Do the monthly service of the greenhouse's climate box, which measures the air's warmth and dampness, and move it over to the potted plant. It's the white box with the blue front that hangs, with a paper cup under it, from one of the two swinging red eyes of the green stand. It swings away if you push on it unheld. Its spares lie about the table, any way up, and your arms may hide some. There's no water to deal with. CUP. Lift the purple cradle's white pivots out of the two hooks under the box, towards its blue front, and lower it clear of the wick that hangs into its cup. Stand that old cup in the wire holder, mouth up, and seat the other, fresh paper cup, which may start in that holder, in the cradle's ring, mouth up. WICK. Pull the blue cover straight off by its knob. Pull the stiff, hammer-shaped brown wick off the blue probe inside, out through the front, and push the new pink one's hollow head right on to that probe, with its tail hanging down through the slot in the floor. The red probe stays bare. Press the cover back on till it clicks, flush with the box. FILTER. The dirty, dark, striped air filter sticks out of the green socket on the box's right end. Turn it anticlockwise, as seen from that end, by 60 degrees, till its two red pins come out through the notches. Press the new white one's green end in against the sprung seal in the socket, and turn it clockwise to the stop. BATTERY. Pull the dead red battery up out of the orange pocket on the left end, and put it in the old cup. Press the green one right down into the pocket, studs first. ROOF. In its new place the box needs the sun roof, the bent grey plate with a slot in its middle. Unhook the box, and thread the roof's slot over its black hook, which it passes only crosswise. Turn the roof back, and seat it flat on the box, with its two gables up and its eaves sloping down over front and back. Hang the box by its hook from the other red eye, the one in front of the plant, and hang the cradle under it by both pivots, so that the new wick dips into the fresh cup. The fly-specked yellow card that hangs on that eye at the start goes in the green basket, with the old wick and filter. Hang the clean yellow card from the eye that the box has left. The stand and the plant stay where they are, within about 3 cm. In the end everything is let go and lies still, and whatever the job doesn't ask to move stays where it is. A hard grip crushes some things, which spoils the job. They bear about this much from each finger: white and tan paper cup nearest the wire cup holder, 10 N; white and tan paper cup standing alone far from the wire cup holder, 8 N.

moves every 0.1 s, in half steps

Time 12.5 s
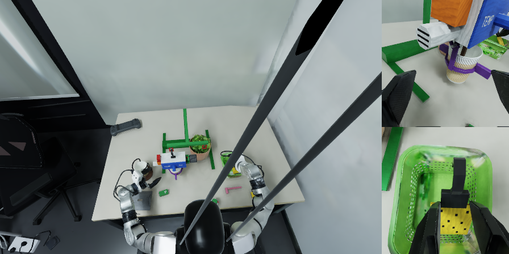C552 R562738367495578562595484528029e575700299 L450718344572514568569477431083e439720271

R502514509
R502514509
R504516504
R505512506
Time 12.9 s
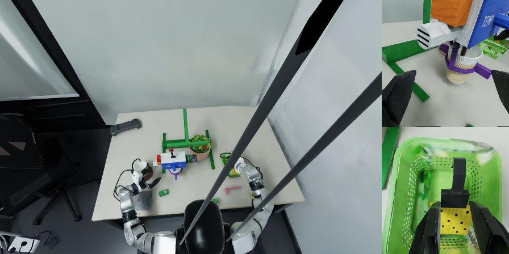C552 R562742367495578563595484528029e575702299 L450718344572514568569477431083e439720271

R505508506
R503506506
R503506506503502500480
R503506506
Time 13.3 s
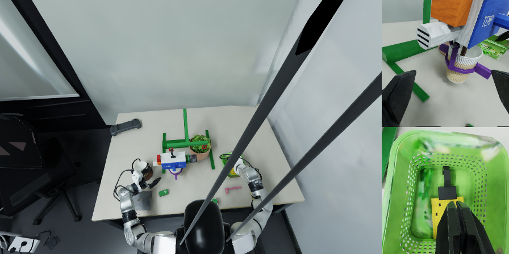C552 R562745367494577563595484528000e575704298 L450718344572514568569477431083e439720271

R505504506
R500500500500500500500
R500500500
hold
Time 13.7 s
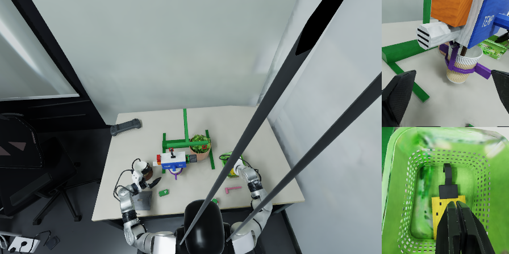C552 R562747366495578562594484528000e574704298 L450718344572514568569477431083e439720271

R500494503
R501492504
R501492504
R504492504
R504492504
R503472489 L505516490496486504500
R504452475 L508532479491470508500
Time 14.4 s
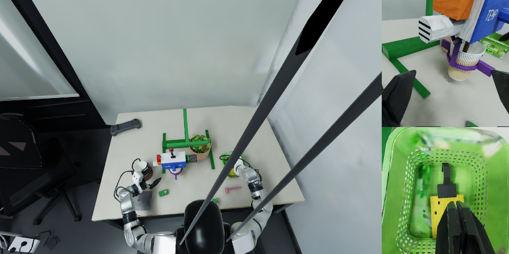C552 R563745366496578563594483528000e575704297 L450722343568518571573476436083e439722268

R499436463 L516536472490462509500
R496430463 L515526475492460512500
R497452476 L515526475492458512500
R496474487 L514530474489458512500
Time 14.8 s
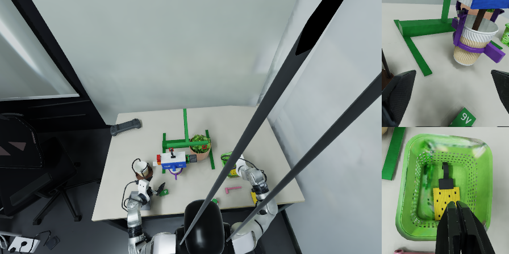C552 R562736361495577563594483528000e578702295 L452729338547527584588477458083e445727256

R499492496 L513534472489458512500
R501494499 L511538471488458514500
R503496500 L513542470487460515500
R503496500 L516542470487460515500
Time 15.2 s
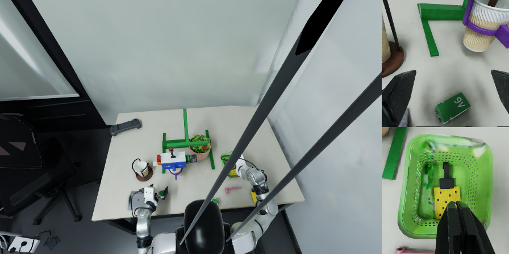C552 R562735360495577563594483528000e578701295 L454736333523536590597481483083e453731248

Re507486496 L516542470485460516500
Re507486496 L514544468487460515500
L516542470487464515500
R497504500 L514536474489468512500
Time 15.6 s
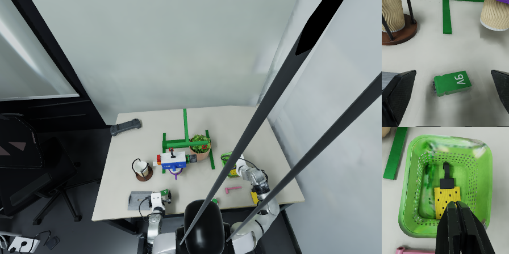C552 R562735360494577563594484529000e579700295 L456744327498545589599488509083e463733242

L515524481492474510500
L512514486495484507500
L512512489496488504500
L511512488496490504500
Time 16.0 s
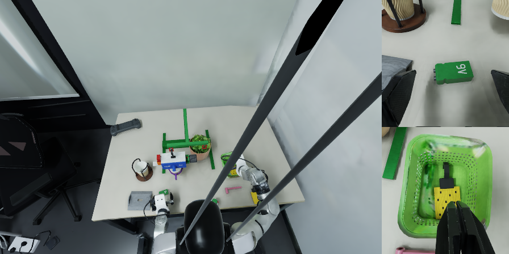C552 R562735360494577563594484528000e579700295 L457747325486548587598492520083e468734241

L512514486496488504500
L512514486496488504500
L512512489496488504500
L512516489496490504500
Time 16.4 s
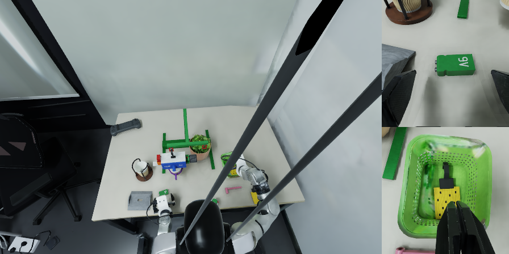C552 R562735360494577563594484528000e579700295 L457749323477549584596496528083e471734240

L510512491497494503500
L510508493
L510504496
L510504496
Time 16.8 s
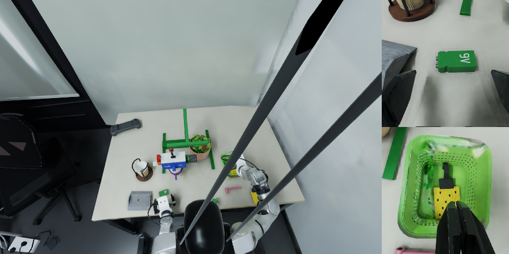C552 R562735360494577563594484528000e579700295 L457750323475549583595497530083e472733239

L510504496
L506502497
L504500499
hold
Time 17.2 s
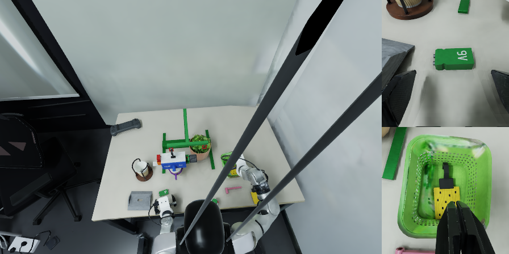C552 R562735360494577563594484528000e579700295 L458750322475550583595497530083e472733239

hold
hold
hold
L496508514500498500500
L490514525
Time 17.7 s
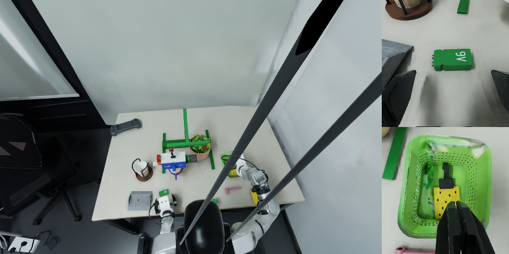C552 R562735360494577563595484528000e579700295 L458750324475550583595497530083e473734240

L489520529
L489516518
L494514514500498497500
L495510515
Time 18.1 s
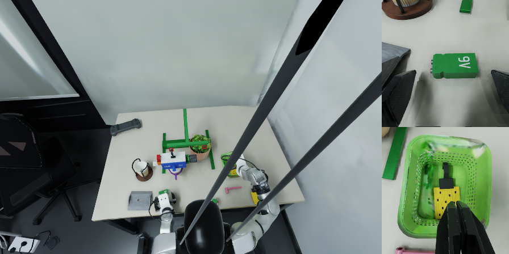C552 R562735360494577563595484528000e579700295 L457753327474550583595497531083e472735243

L495510518
L495510518
L493510517
L495508515
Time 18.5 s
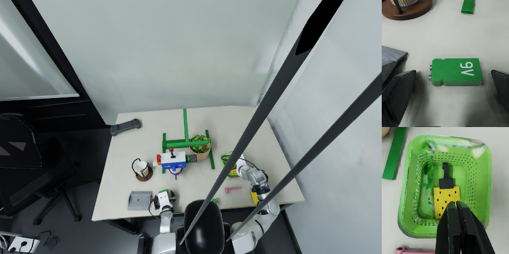C552 R562735360494577563595484528000e579700295 L456754330474550583595497532083e472736246

L496506514501498499500
L498504510
L498502504
L500500503501500499460
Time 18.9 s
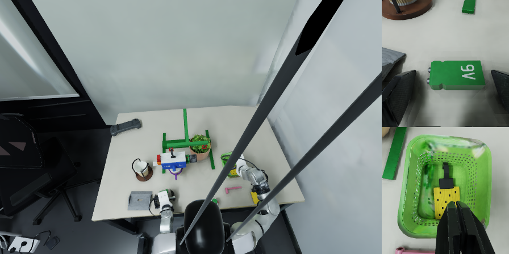C552 R562735360494577563595484528000e579700295 L456755331474550583595497532083e472736247

L500498503501500499460
L500500503499500499460
L500500503499500499460
L500500503500500500460
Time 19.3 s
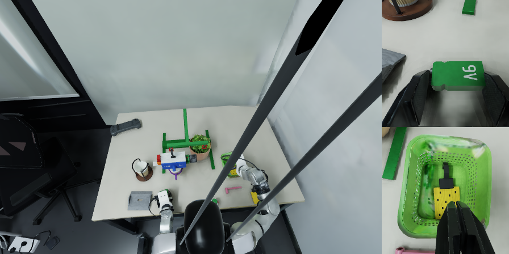C552 R562735360495577563595484528000e579700295 L455755331473550583595497532053e472736247

L500500500501500499460
hold
hold
hold
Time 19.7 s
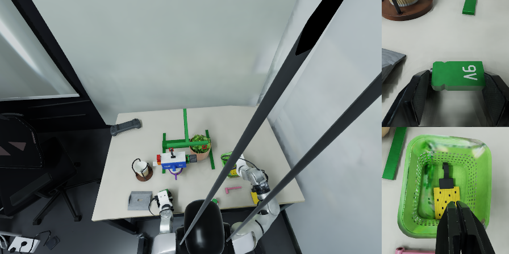C552 R562735360495577563595484528000e579700295 L455755331473549583594496533053e472736247

hold
L504470502500504500490
L511440503500508500490
L526440508500518500490
L536462510500526500490
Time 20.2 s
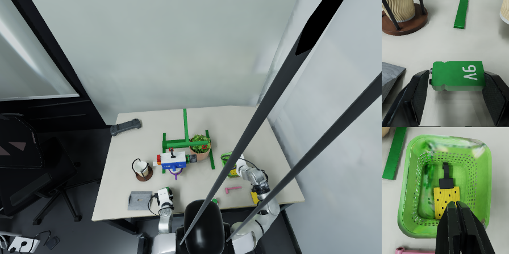C552 R562735360495577563595484528000e579700295 L458748332479549584596496527053e470737249

L543488512499534501490
L550494517500536500490
L550498517500536500490
L550502517499536499490
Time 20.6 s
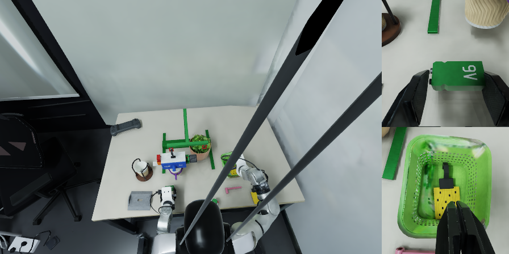C552 R562735360495577563595484528000e579700295 L466746335496549587600496507053e466737251

L549504515499536499490
L547504514500536500490
L547504514500534500490
L549500515500534500490
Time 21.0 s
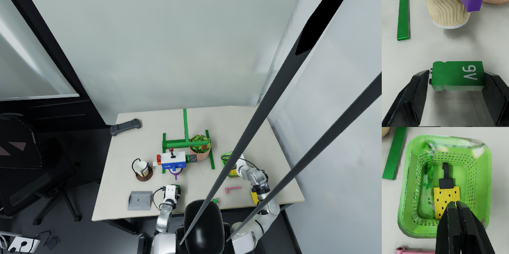C552 R562735360495577563595484528000e579700295 L474747337515550585599496486053e461736255

L549500515500534500490
L546502515500536500490
L542510513500532500490
L535516512500528500490
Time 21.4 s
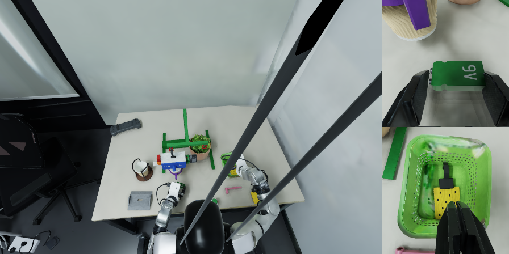C552 R562735360495577563595484528000e579700295 L483748340532550580594495466053e458735259

L528516510500522500490
L512516508501512501490
L504516507501506501490
L497516506
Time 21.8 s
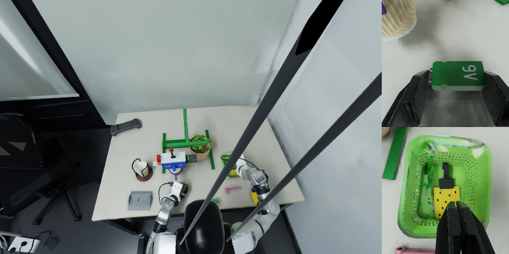C552 R562735360495577563595484528000e579700295 L486752340539550577591493459053e457735260

L496516504
L496514504
L496514504
L497510506
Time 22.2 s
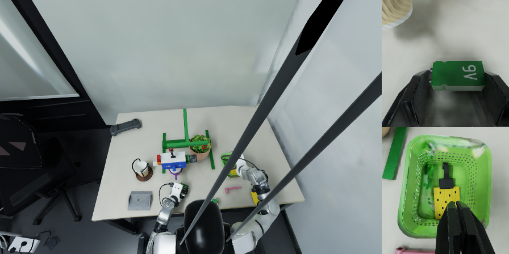C552 R562735360495577563595484528000e579700295 L486755340539550577591494458053e457735260

L496504504
L496502504
L496502501501500501514
L496502501501500501514
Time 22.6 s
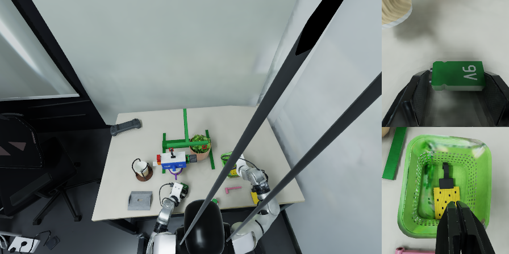C552 R562735360495577563595484528000e579700295 L486755341539550577591494458058e457735260

L496500501501500501512
L494500503
L496500501
L497500503
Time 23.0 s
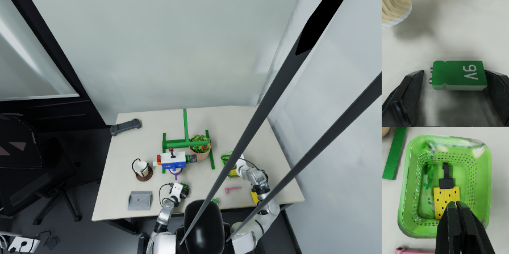C552 R562735360495577563595484528000e579700295 L486755341539549578591494458065e457735260

L497500503
hold
hold
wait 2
L487484477
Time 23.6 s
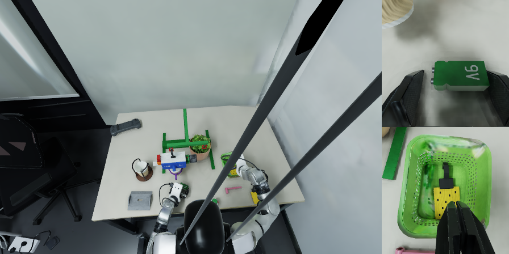C552 R562735360495577563595484528000e579700295 L486755341539550578591495458065e457735259

L474470453
L474464451501498499500
L468460459506494497500
L454464461506490497500
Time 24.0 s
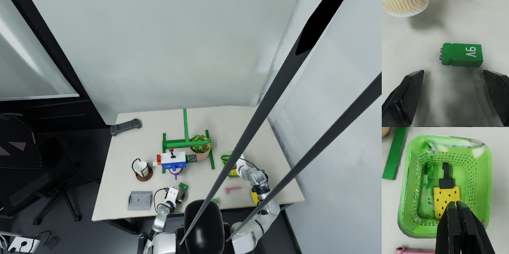C552 R562735360495577563595484528000e579700295 L479752332535551579592496461065e454733251

L443468460506488500500
L438468467506488500463
L432470472504488499463
L431474474503488500476
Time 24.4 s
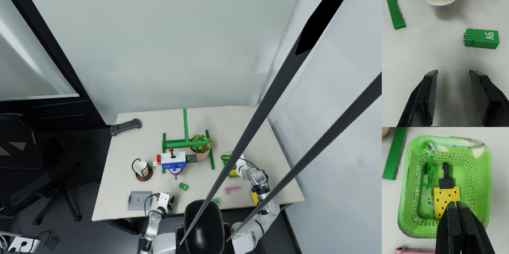C552 R562735360495577563595484528000e579700295 L467748326528551581595497469032e451729242

L428478477500486500494
L423480478499486499500
L425484479496486498500
L420488478494486500500
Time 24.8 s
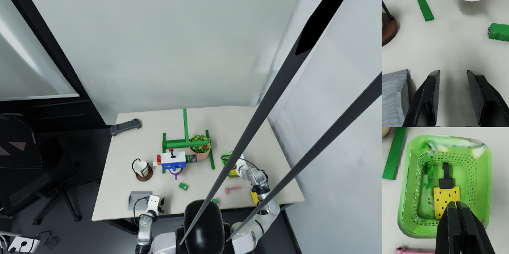C552 R562735360495577563595484528000e579700295 L455746322522552582597497476029e449725238

L416492476493486498500
L416494473493484498500
L415494474492484500500
L415494474490484501500
